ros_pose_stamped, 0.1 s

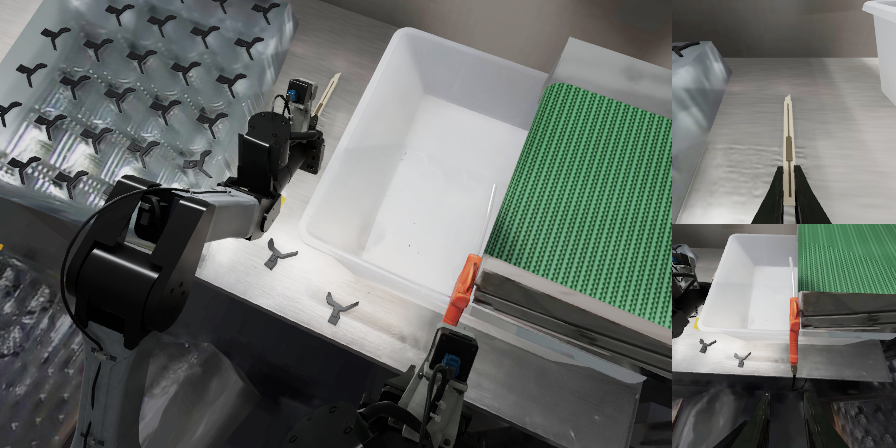R 240 -53 248, 76 0 -66, 1 -100 1, 29. L 608 235 21, 92 0 -38, 0 -100 0, 10. Camera 151 0 781, 36 15 -92, 38 -93 0
right_pose: {position: {x: 0.2402, y: -0.0533, z: 0.2484}, orientation: {x: 0.910, y: 0.006, z: 0.415, w: 0.004}}
right_gripper: {position: 0.0290}
left_pose: {position: {x: 0.6075, y: 0.2351, z: 0.0212}, orientation: {x: 0.831, y: 0.001, z: 0.556, w: 0.001}}
left_gripper: {position: 0.0101}

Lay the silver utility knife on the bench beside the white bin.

right_pose: {position: {x: 0.2403, y: -0.0534, z: 0.2484}, orientation: {x: 0.910, y: 0.006, z: 0.415, w: 0.004}}
right_gripper: {position: 0.0302}
left_pose: {position: {x: 0.6068, y: 0.2345, z: 0.0189}, orientation: {x: 0.834, y: 0.001, z: 0.552, w: 0.002}}
left_gripper: {position: 0.0321}
